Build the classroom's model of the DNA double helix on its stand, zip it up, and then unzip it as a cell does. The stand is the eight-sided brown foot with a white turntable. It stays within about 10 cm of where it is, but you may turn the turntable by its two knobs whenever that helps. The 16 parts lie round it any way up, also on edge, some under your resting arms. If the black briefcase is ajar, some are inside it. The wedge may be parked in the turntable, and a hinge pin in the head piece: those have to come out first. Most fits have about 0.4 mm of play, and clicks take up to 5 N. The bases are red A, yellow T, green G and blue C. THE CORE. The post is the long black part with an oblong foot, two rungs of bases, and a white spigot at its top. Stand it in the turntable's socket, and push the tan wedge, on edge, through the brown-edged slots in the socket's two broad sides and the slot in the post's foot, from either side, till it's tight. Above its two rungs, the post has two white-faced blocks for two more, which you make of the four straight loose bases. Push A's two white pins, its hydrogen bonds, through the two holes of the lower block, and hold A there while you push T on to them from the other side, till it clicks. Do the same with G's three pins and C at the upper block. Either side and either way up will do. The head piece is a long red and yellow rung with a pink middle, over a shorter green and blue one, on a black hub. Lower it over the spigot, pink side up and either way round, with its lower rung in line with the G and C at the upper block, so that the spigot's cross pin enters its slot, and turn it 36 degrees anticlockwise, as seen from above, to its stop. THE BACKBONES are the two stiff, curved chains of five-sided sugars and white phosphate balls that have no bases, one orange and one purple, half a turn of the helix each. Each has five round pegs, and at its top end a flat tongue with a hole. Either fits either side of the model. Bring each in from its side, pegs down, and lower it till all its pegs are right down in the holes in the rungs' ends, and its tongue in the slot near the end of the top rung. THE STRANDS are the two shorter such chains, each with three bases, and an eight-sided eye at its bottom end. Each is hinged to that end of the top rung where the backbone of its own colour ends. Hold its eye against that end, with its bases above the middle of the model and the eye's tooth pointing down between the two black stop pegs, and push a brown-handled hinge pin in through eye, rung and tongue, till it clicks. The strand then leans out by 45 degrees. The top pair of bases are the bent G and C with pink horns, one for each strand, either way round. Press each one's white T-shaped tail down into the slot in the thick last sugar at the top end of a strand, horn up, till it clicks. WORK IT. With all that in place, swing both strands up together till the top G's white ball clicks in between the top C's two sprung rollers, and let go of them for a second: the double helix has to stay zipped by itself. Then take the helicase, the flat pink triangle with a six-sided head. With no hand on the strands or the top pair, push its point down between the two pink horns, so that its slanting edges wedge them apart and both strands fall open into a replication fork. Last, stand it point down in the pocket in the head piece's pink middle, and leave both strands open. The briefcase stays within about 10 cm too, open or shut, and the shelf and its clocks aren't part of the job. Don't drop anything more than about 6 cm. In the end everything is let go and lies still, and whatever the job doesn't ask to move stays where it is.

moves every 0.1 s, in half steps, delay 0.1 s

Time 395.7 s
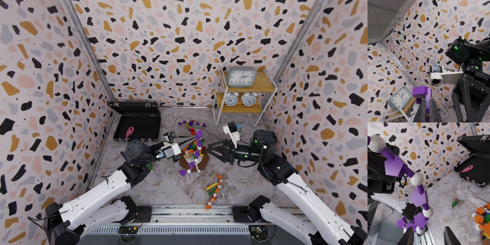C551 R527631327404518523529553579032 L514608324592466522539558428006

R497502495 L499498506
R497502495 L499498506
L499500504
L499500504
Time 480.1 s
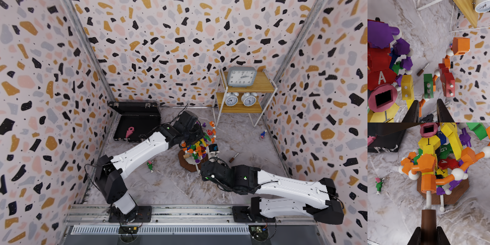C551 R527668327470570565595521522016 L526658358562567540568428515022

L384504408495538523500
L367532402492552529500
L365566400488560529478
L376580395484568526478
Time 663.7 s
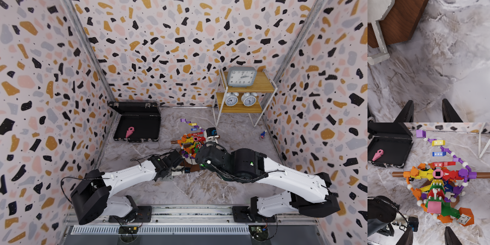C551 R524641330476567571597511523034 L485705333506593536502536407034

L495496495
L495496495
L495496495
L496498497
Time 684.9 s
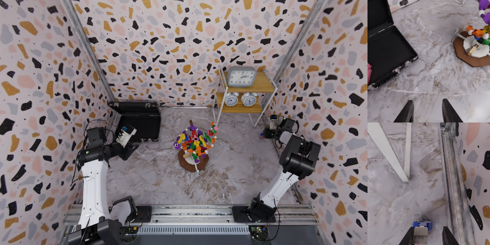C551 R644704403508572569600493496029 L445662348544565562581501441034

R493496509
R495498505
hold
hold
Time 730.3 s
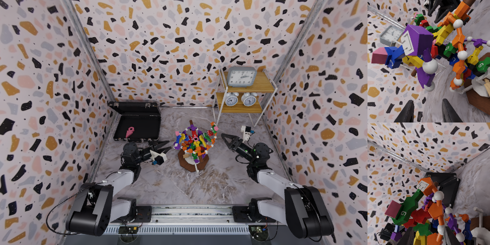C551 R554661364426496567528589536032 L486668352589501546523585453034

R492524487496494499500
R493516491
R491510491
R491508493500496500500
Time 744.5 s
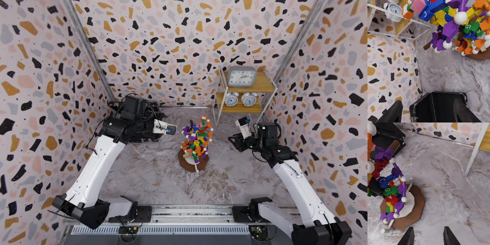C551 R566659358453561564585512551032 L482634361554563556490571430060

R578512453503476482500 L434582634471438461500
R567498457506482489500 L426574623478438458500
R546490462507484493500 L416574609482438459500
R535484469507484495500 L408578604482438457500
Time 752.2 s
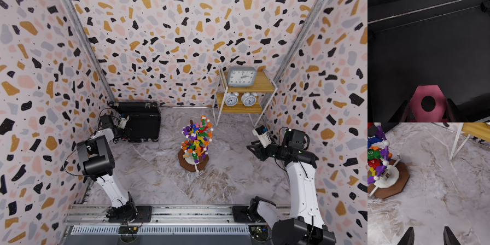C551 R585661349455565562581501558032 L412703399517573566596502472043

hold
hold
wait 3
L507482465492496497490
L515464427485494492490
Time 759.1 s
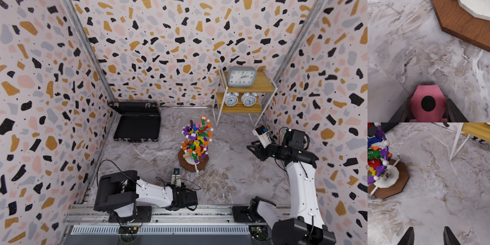C551 R585661349455565562581501558032 L494716320498573568600504500043

hold
hold
hold
hold
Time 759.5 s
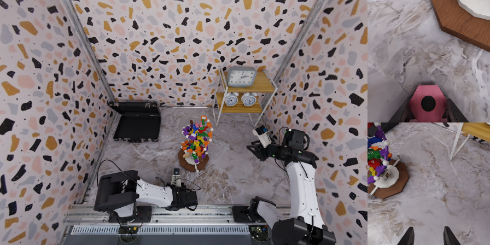C551 R585661349455565562581501558032 L494717320498573568600503500043

hold
L500500498500498500516
L500500498500498500516
L500500500500498500515
hold
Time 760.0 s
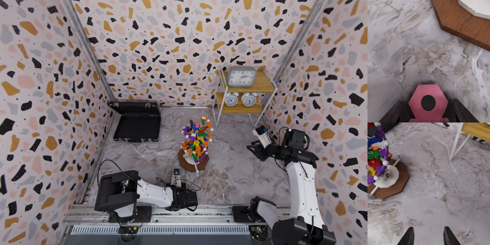C551 R585661349455565562581501558032 L494717320498573568600503500057

hold
hold
R472500498477510517529 L499486492501506496500
R444502496455522534529 L501474482501512492500
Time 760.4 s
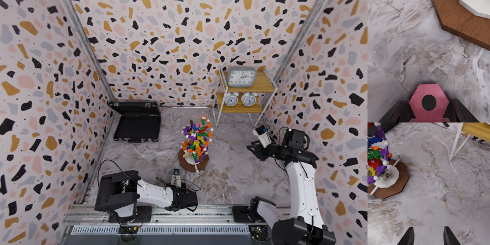C551 R585661349455565562582502558038 L494717319498573568600503500058

R401482498443518542515 L501466476502516486500
R379458501445514543500 L500468474502516484500
R363442494448510539500 L496474461495526489500
R359442486446510535500 L493478449491536495500
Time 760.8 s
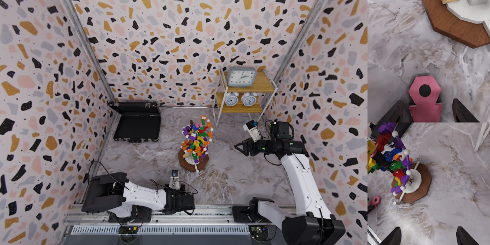C551 R566658349442569543579533552060 L495712315510572569599494492058

R357444469445508528500 L480490471471544516500
R356446459448504525500 L470504500454548540500
R365444452455502520500 L456498542441554544500
R374440451461498519500 L455478558433564533500
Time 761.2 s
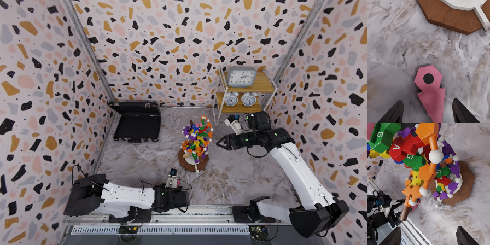C551 R541650343431569522570555545060 L489710317510584554598502479058

R376434446467496515500 L456438566445570502500
R375430440469492516500 L460414567460574480500
R394442448478490511500 L455400560485572467500
R418458464485492508500 L451390558502568460500
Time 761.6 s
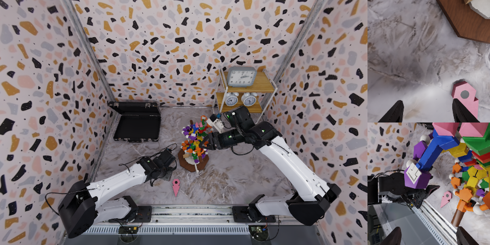C551 R522641335426566508563566541060 L478701331516594532594495467058

R437470475487496504500 L447384547522564459500
R439472477488496502500 L445376543538560461500
R435474476488496502500 L441372534553550469500
R434480480490498501500 L435370533562540477500
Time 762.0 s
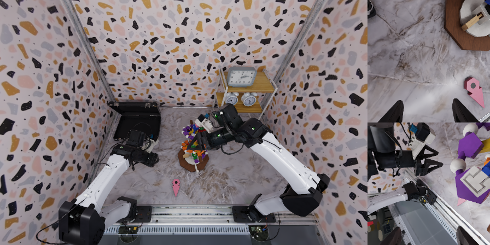C551 R511637330424565499560570539060 L463685342535587534587483453058

R436486483488498498500 L436378525563528485500
R435488487490500499500 L438386521560520492500
R441500491488502496500 L458404514553518498500
R446514494487504494500 L468418510546516501500
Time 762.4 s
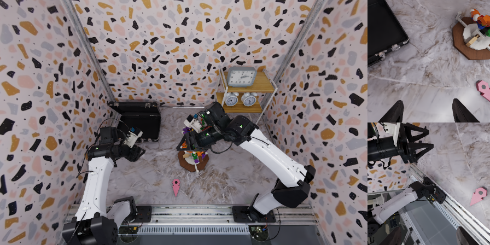C551 R500636328425565493559572535060 L447670347540575553585491448058

R456516498489506492500 L491440505534516501500
R462514499491504495500 L505454505526516500500
R468508497493504495500 L513464506520514499500
R472506498495504495500 L511468506518512499500
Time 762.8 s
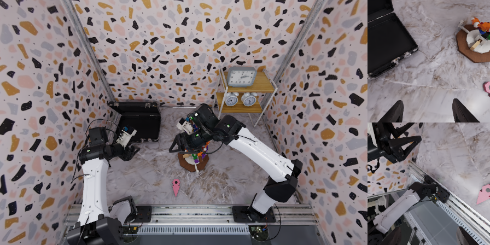C551 R494640327427568489563572528060 L444665347541570558584497445058

R478500497 L509468507519510497500
R486498496 L509468507519508497500
R492494497 L507472507516506498500
R494492499 L505478507512506500500
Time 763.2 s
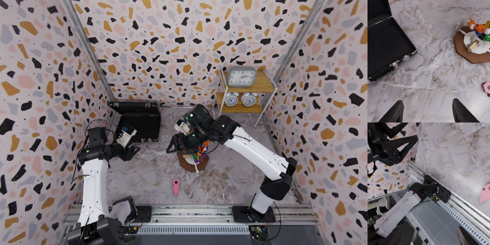C551 R491642327429569488565572524060 L445663347544567560582499442058

R492492499 L501486508508504499500
R492492499 L499496506
R494494497 L499502504
R496498497 L500506502
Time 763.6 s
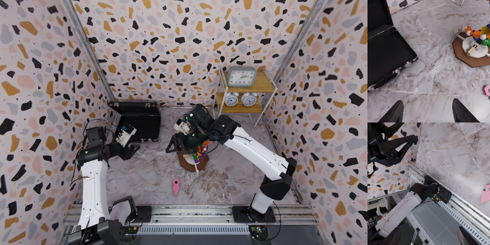C551 R491641327428569489565572525060 L445660348545564562580501441058

L498508500
L500506500
L500506498
L500506498
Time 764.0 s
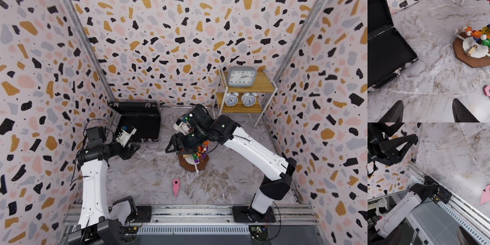C551 R490641327429569489565571526060 L445660348545564562580501441058

L500504498
L500504498
L500504498
L500504498
R492512501494504497500 L500504498
R481526503491506493500 L500504498
R475538504487508490500 L500504498
R471542506486510488500 L500504498
R473544504484512488500 L500504498
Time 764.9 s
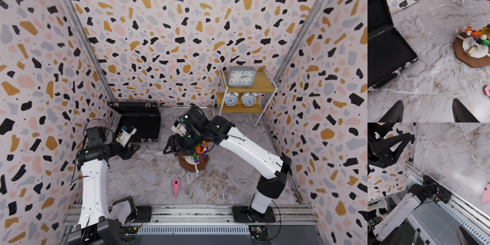C551 R488645327431571487568570521060 L445661348545564562580501441058

R473540504484514488500
R473544502484514486500
R473544502482516485500
R472560500481518481500
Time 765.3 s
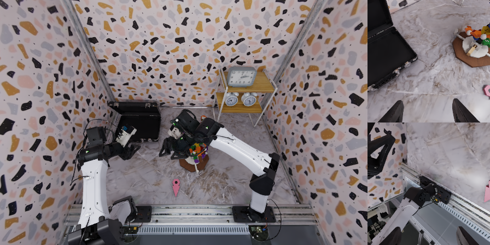C551 R482653327436575484575566511060 L445661348545564562580501441058

R472574498479518477500
R474574496479518477500
R480578495481514475500
R489580494486510474500
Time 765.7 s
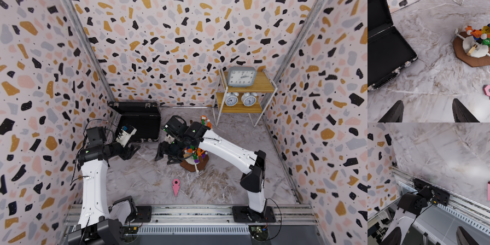C551 R477665326444581481582557499060 L445661348545564562581501441058

R491584493488506472500
R497564493491504478500
R511568494494502475500
R523572495496500473500
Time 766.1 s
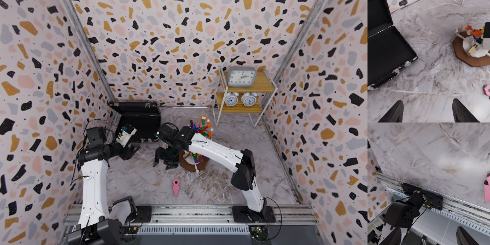C551 R475676325453585477588547495060 L445661348545565562581501441058

R531586496497498467500
R529576496496498471500
R535574495496496469500
R543566494498496469500
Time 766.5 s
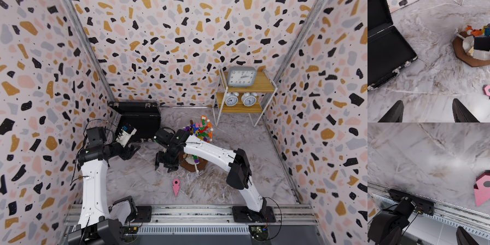C551 R477684325462589476592538495060 L445661348545565562581501441058

R550568493499496467500
R554574492497496465500
R556570492497496465500
R554564492497496467500
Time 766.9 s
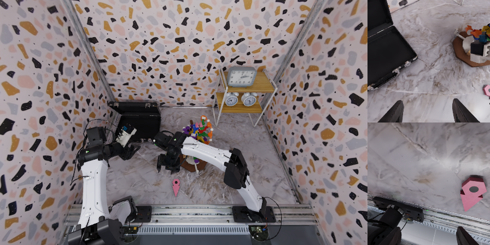C551 R481692325472593476596528496060 L445661348545565562581501441058

R556556492496496469500
R554552492496494469500
R554550492496496471500
R552548491496496471500
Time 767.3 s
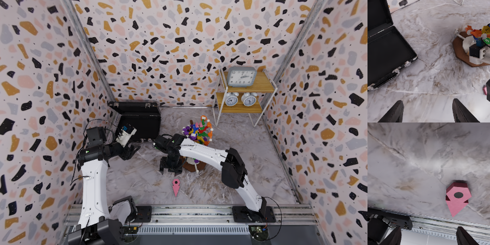C551 R485698325482595476598518497060 L445661348545565562581501441058

R550542491496496473500
R546538490496496475500
R544534490495496477500
R542530490495496479500
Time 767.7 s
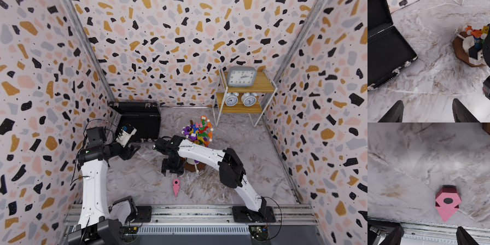C551 R488702325489596476599511498060 L445661348545565562581501441058

R542530490495496479500
R544530488495496479500
R546532488495498477500
R542530488495498479500
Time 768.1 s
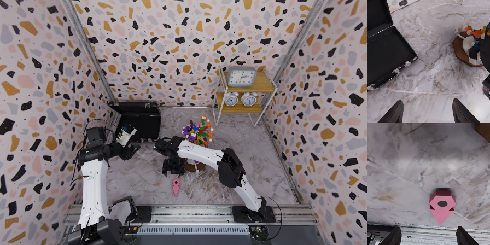C551 R490704325493597476600507499060 L445661348545565562581501441058

R536524489495498481500
R534520489494498483500
R532518488494498485500
R530516490496498485500
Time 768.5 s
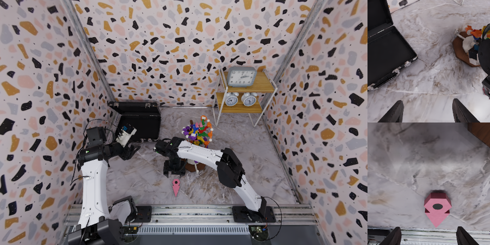C551 R491705324495597476600505499060 L445661348545565562581501441058

R530516490496498485500
R525512492496498487500
R519510493495498491500
R511504495
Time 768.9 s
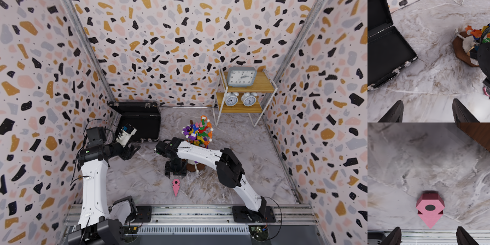C551 R494707323501597474600499500060 L445661348545565562581501441058

R504502499
hold
hold
hold
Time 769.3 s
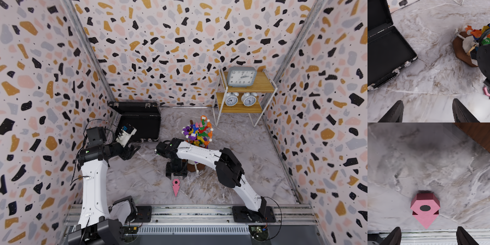C551 R495708323502596473600498500060 L445661348545565562581501441058

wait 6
R488514500503502507500
R482528501505502509500
R478538501505502511500
R482534497503502508500
R485528494503500507500
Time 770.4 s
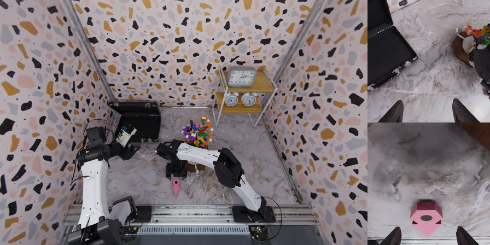C551 R495712323501597474600499500060 L445661348545565562581501441058

R491524491
R493522491500502502500
R495518491
R497518492500502500500
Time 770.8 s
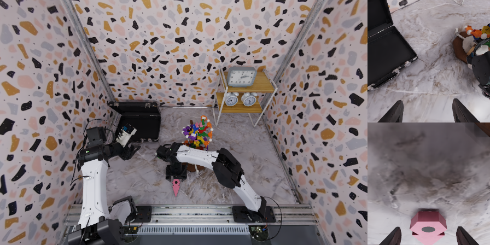C551 R494715322500597475600500501060 L445661348545565562581501441058

R502520488
R502520488
R499514492
R495508495
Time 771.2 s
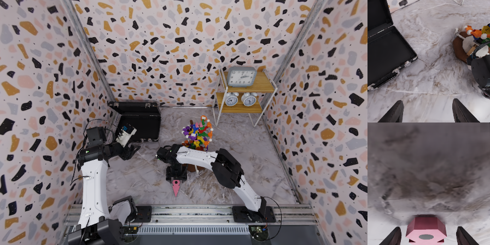C551 R495718321501597474600499501060 L445661348545565562581501441058

R494504497
R495504495
R497504495
R497504495
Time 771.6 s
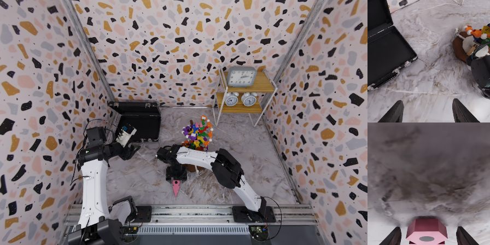C551 R495718321500597475600500501060 L445661348545565562581501441058

R499502496
R499500496
hold
hold
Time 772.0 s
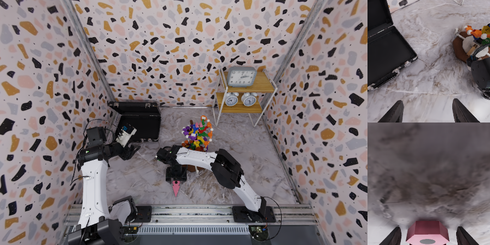C551 R494718321500597475600500500060 L445661348545565562581501441058

hold
hold
R500498500498500500460
R500498500498500500460
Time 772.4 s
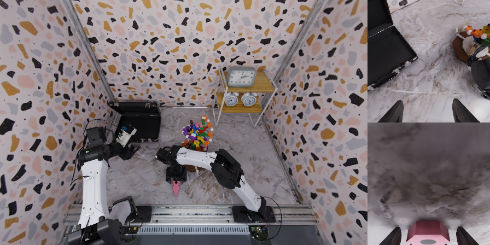C551 R494718321500597475600500500051 L445661348545565562581501441058

R500498500498500500460
R500498502500500500460
R500498502500500500460
R506482499499500496490
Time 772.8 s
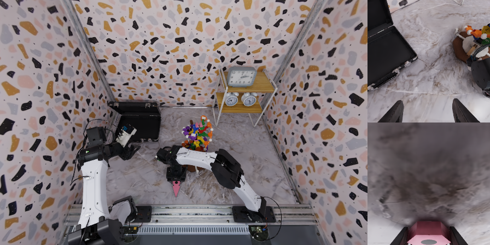C551 R495718321501597475600499500043 L445661348545565562581501441058

R513466496497500493490
R508454497499500496490
R504448501
R500444502500500502490
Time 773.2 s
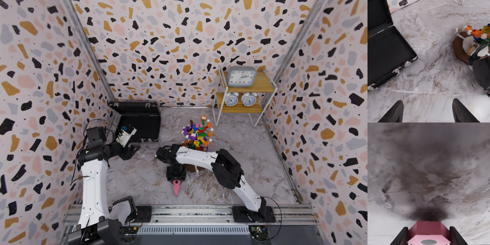C551 R495715320502596474600498500043 L445661348545565562581501441058

R495440503501500504490
R500456502
R502464500
R504472501
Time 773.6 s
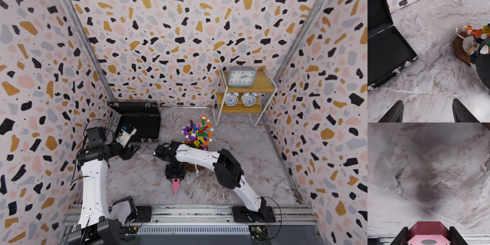C551 R494710321502596474600498500043 L445661348545565562581501441058

R502474500
R500474502
R499474504
R497476504
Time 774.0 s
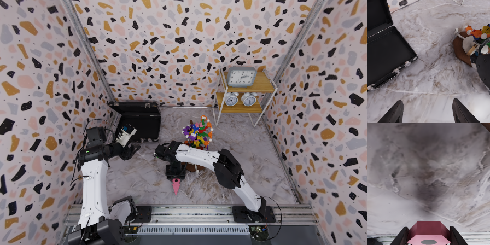C551 R495710321503596473600497500043 L445661348545565562581501441058

R498478502
R498486500
R500494500
hold
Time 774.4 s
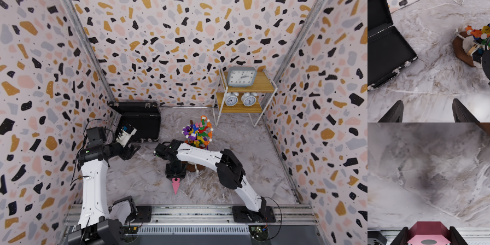C551 R494707321500597474600500500043 L445661348545565562581501441058

R500506500
R500506500
R500506500
R500506500
R500506500
R500506500
R500504500
R500504500
R493496503502498500490
R489486506502498502490
R482478510503500505490
R482478512501500504490
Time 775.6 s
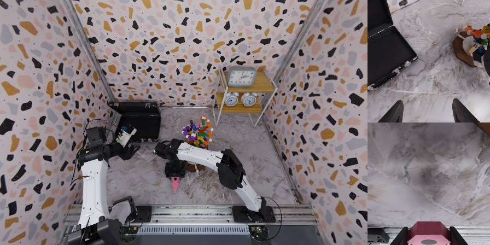C551 R492703322497597476600503500043 L445661348545565562581501441058

R471464516505500507490
R458450522506500511490
R445430528511500520490
R445420530513500524490
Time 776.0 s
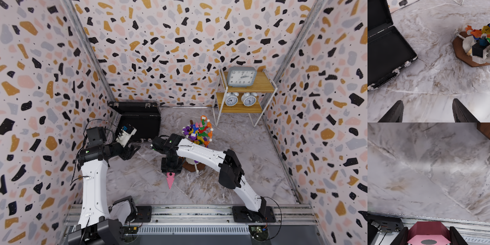C551 R484692326486597481599514501043 L445661348545565562581501441058

R446410539522496529490
R444404549532494533490
R457402573552490530490
R470402595571490526490
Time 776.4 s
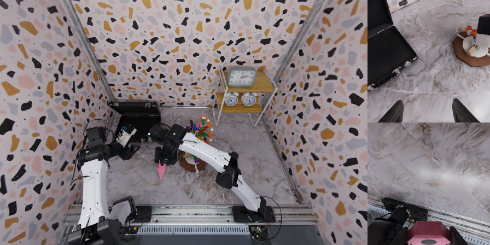C551 R475672332465594495593535507043 L445661348545565562581501441058

R497406605581492516490
R511394607585496512490
R526364603587498513490
R534344602589502513490
